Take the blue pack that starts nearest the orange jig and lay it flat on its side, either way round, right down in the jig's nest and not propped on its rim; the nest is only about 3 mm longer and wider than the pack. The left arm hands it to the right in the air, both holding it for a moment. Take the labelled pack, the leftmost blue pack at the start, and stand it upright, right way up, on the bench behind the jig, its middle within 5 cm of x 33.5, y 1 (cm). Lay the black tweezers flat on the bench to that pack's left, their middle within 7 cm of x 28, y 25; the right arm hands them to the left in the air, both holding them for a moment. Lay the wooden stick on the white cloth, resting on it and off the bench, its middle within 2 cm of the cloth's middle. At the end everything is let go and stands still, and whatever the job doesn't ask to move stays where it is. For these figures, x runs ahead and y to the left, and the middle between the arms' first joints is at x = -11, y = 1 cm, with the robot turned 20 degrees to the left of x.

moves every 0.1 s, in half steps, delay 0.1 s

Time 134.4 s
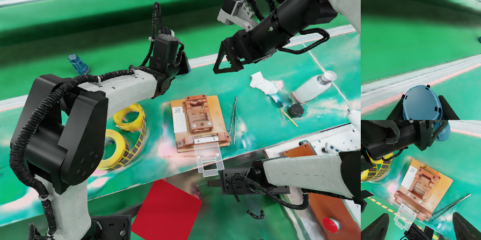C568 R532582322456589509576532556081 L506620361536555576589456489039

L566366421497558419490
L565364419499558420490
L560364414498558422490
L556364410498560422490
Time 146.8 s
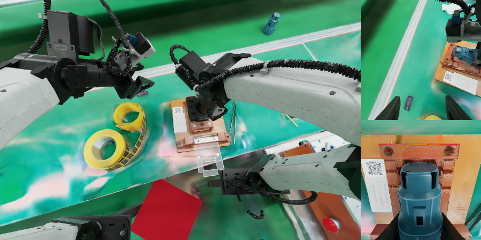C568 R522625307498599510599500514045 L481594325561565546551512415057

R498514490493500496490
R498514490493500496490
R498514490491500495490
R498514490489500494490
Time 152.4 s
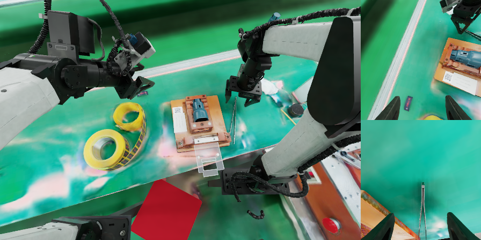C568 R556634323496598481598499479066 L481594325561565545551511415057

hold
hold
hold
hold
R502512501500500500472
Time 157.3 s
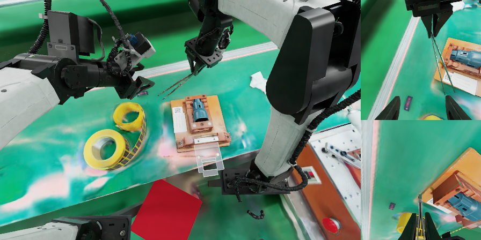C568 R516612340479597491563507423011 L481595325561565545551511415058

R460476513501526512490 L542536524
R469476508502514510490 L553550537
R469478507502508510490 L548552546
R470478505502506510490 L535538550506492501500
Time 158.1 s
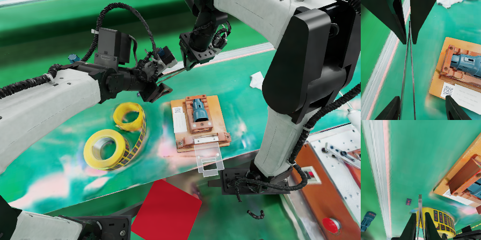C568 R510609342472596495551510415011 L494609329563567539547507412058

L496478529512492499500
L495480527511492501500
L494482524509492500500
L496484521508494502500
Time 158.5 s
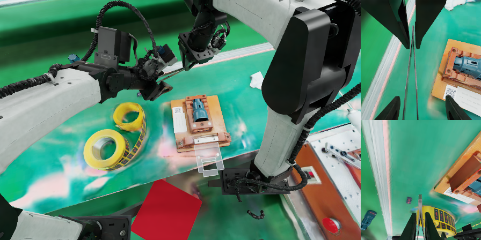C568 R509609342472596495551510414011 L494608331562566542549509413058

L495490513504496500500
L496494507
hold
hold
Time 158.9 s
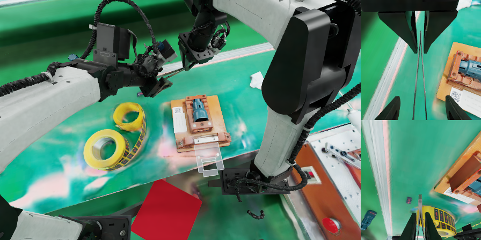C568 R509609342472596495551510414011 L493606333561565545551511415058

hold
L498500499500500500460
L498500499500500500460
L498500499500500500461
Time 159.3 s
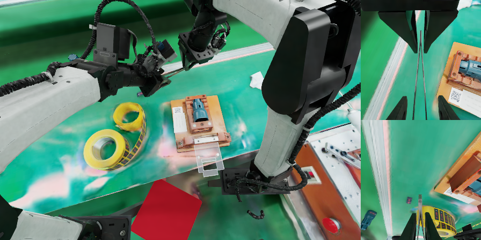C568 R509609342472596495551510414011 L493606333561565545551511415029

L500500500500500500481
L502502496498502499490
L502502496498502499490
L502502496498502499490
L502502496
L502502496
L502502496
L502502496
L502502496
L502500496
L502502496
L505502496
L505500496
L502500496
hold
hold
L502502496
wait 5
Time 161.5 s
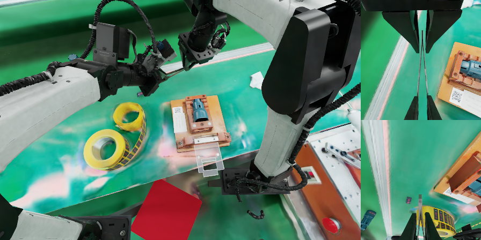C568 R509609342472596495551510415011 L493606333561565545551512415011

R500500500500500500521
R500500500500500500521
R501500498500500500517
R502500496 L495500504
R502500496 L495500504
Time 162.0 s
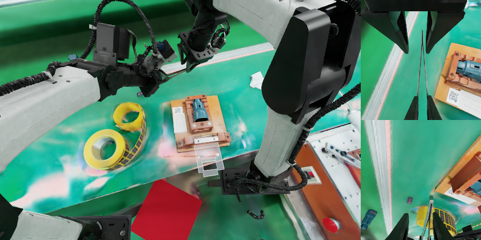C568 R509609342471596496551511415030 L494606332562565543550510414011

R502500496 L495500504
R513474496 L495500506
R522448496498498499500 L495500506
R556454484502480496500 L462512507499500502490
R588474474504464493500 L429524510496502498490
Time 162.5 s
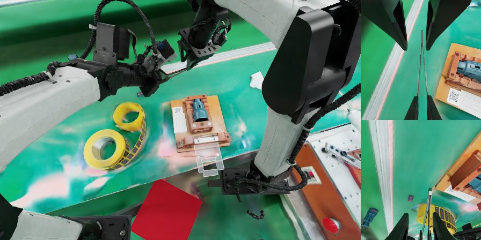C568 R509605343471596497551513415031 L494606332562565544550510414011

R630510450504442488500 L414532509493506496490
R650526434507426486500 L414536505489508494490
R660532428510414485500 L427536498490512493490
R657532433516408486500 L435530495492516489490
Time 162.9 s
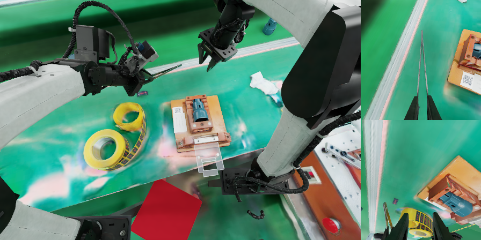C568 R528606339474596493568513428031 L479611335561566543551507415011

R653534440518402487500 L439524495495516488490
R653538444521400486500 L444524495495514488490
R652538451523398487500 L443530493495514488490
R651540452523396487500 L437534494496512487490
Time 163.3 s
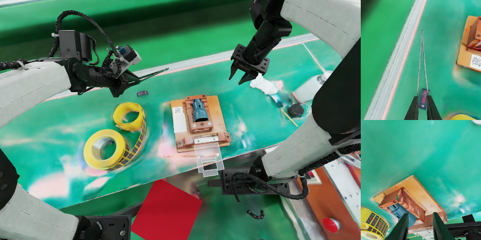C568 R552612331482598491591513460031 L467616337564566539549504413011

R650540454523396487500 L436538494496510487490
R648540453522394484500 L439540491496508487490
R648542453522394484500 L454534489498508487490
R647542455522394484500 L462530491500508487490
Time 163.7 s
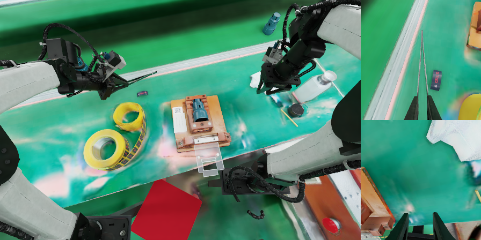C568 R577618324489599494599511500031 L455623338567564538548502412011

R633546461519400485500 L464532490500506487490
R617552466516408486500 L463536492501504485490
R570554478512428490500 L471544491500504487490
R534558486505450494500 L479550493502502488490
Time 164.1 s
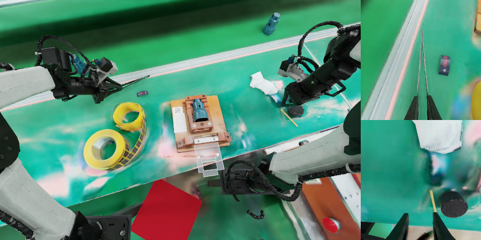C568 R598624318496600501593503538031 L448630338569562538548501412012

R508548493502466496500 L493544496503504490490
R499538493498480499500 L501534498505504491490
R496524491496486500500 L504520497505504491490
R495520488495490502500 L505512496502502492490
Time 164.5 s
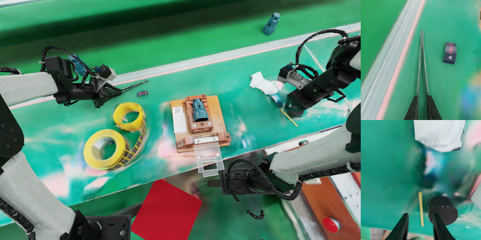C568 R602628318499600505586498551031 L446636337570561537547499412012

R492522485494492503500 L504510493499502493490
R492522485494494503500 L505510491499500493490
R490518484494496503500 L505510491499500493490
R492512489495496502500 L505510491499500493490
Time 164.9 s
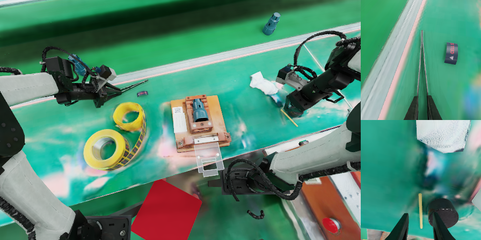C568 R601630318499600504585499553031 L446637338570560538547501412012

R498504495 L504510488497500494490
L505510487495500493490
L504512488494500495490
L504512488493500496490
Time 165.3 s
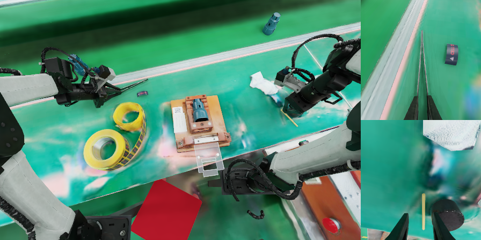C568 R601631317498600502584500554031 L446636338572558539547502412012

L504512488494500499490
L504514488493500501490
L505512491493500501490
L502514492495500502490
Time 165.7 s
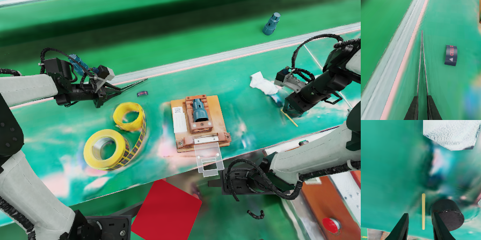C568 R601631317498600502584500554031 L446636338573557539547501412012

L502512492495500502490
R498506499500502500487 L500512491495500502490
R499512502500502500487 L502514492495500502490
R500516504500502500492 L502514492493500501490
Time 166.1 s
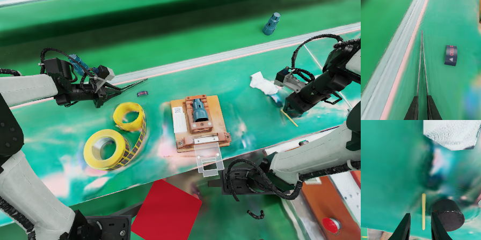C568 R601631316498600502584501554022 L446636338573557539547502412012

R503516508 L502512492495500502490
R503516508 L500512491495500502490
R503516506 L500512491495500502490
R502514505 L500512491495500502490
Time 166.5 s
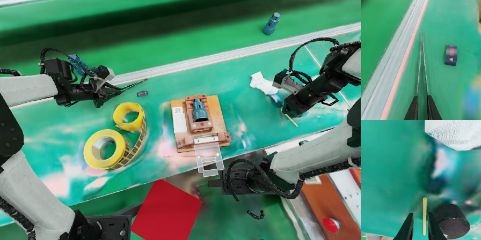C568 R601634316498600501584501554019 L446636338573557539547502412012

R502516505 L502514492493500501490
R503516506 L502512492495500502490
R503514506 L502512492495500502490
R503514508 L502514492493500501490
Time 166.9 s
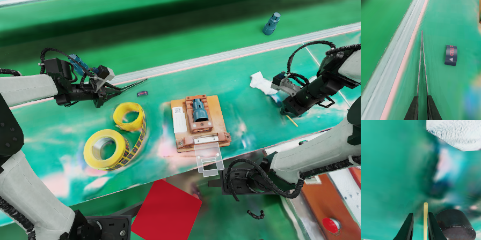C568 R601637316497600501584502554019 L446636338573557539547502412012

R503516506 L502512492493500501490
R502516505 L502512492495500502490
R502516505 L500512491495500502490
R500500500500500500500 L500512491495500502490
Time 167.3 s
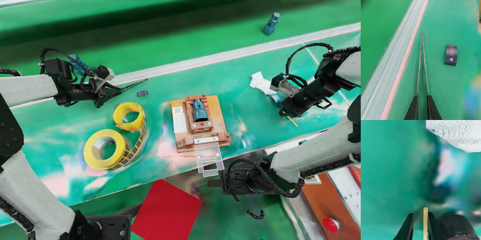C568 R601638316498600501584501554018 L446636338573557539547502412012

R500500500 L500512491493500501490
R500498500 L502512492493500501490
R501496503 L502512492495500502490
R499494502 L502512492493500501490
R499492502 L502512492493500501490
R500490500 L502512492495500502490
R499488502 L502512492493500501490
R499486502 L500512491493500501490
R499486502 L500512491493500501490
R499484502 L502512492495500502490
R499484502 L502512492495500502490
R499484502500500500481 L502512492493500501540
R499484502500500500481 L500512491493500501540
R499484502500500500495 L501508494495500502540
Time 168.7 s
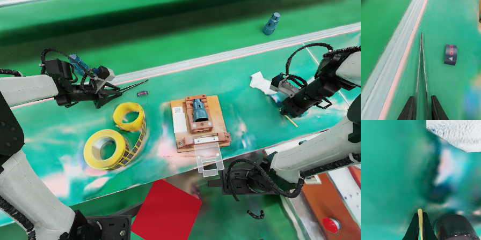C568 R601638316497600501584502554004 L446637338573556539546501411036

R501484503 L498508495495498504526
R503484506 L496508495495498506520
R503486506 L495508497496498507508
R503490506 L491508500495498509500
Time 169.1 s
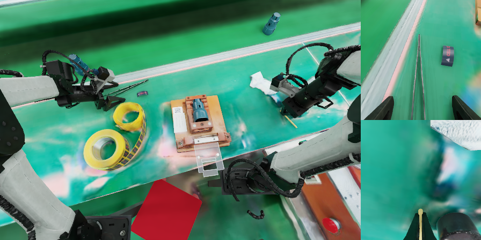C568 R600638316497600500584503554003 L446637337575555538546500411074

R502492505 L494506499496498507500
R502492505 L494506499496498507500
R500468504 L484478496495496506500
R498446504 L472448492495496506500
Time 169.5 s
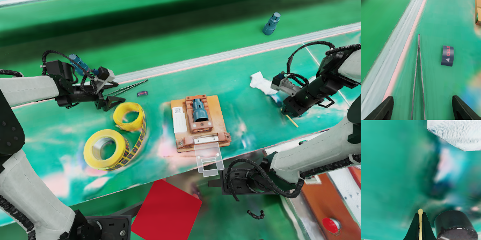C568 R601636316497600500584502554004 L446637337575555538546500411075

R486440509505500496497 L457432491494490508500
R472446510503498495497 L444418495494484511500
R455470513501498494497 L425412506499474511500
R451484520499500493497 L415404521507468513500
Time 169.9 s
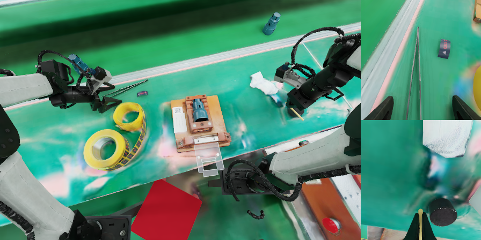C568 R599627319501600505582497557004 L442636334571560536549493413075

R454492532500500491497 L420400533511468513500
R459494544502502492497 L426400538512470511500
R465494558501500494497 L426400543513468509500
R471498568502500496497 L418398550512464511500
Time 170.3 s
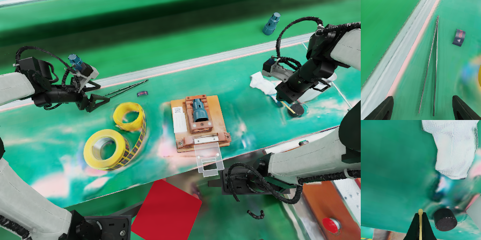C568 R590624325504600506578493562004 L431633334562567542562492422075

R478512568498500499497 L411390555514462512500
R481526558492500503497 L407384562516460513500
R487530556489498503497 L414384561516462513500
R488528562490496506497 L420388558516466513500
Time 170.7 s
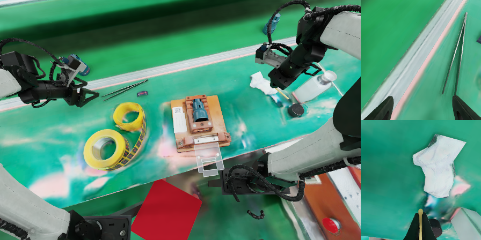C568 R586621336505599509576490565004 L420630338550571548575492434075

R492532575488494510497 L421390560514466512500
R492538584486490513497 L417392565512464511500
R493554571486490513497 L417402569511464510500
R486570544488490514497 L422420568507464508500
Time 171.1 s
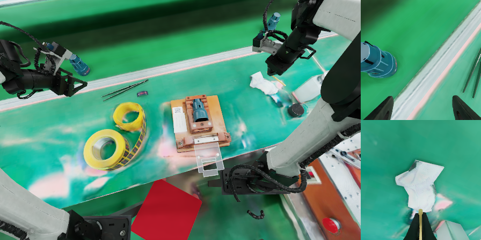C568 R586622350504600508574492567004 L410622344538575555584496446075

R483574511486492513497 L436444559503468504500
R485570503490494511497 L445460550499470502500
R487554504494496508497 L461460536504480500500
R488544505496496507497 L472454528509486500500
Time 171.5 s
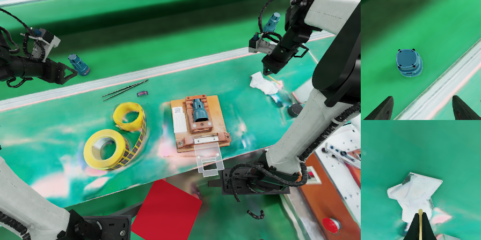C568 R586628353501600503573497569004 L402619351528578556591497459075

R488542505498496508497 L482450522512492502500
R490542506498496508497 L483448525514494503500
R490542506496496507497 L482446527517496502500
R491542504496496507497 L483444527517496502500
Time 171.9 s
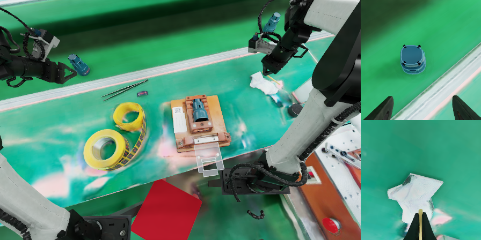C568 R586628353501600503572497569004 L401620350527579555592495462075

R492536503496498507497 L485450524517498502500
R493524501 L491464518512500502500
R494512499 L496474512511500501500
R497506496 L501476512511502501500
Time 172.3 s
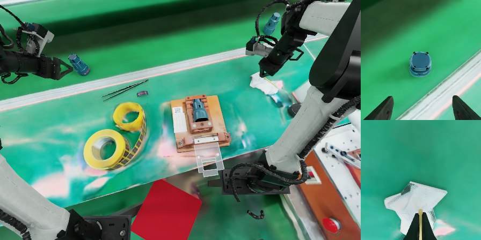C568 R585632354498600503572500570004 L399617352525578557593497464075

R499504497 L502480510509502500500
R500502496 L503482508506502501500
R500502496 L502484505
L503486504
